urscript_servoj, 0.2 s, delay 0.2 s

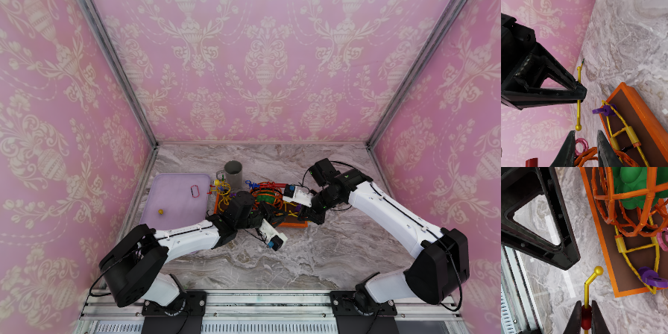R joints 29 83 70 -64 -22 -39, 231 -112 173, 1 43 -90, 93 -33 -15, 10. L joints -46 84 40 21 26 88, 231 -48 176, 25 -90 -36, -30 28 -91, 22. Camera -120 58 882, 63 0 -78, 0 -100 0
servoj([0.4992, 1.4565, 1.2278, -1.1116, -0.3886, -0.6847]) # right
rq_move(227) # right
servoj([-0.8095, 1.4696, 0.6956, 0.3712, 0.4466, 1.5362]) # left
rq_move(197) # left

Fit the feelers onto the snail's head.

rq_move(255) # right
servoj([-0.8575, 1.5367, 0.7259, 0.4450, 0.3874, 1.5236]) # left
rq_move(200) # left
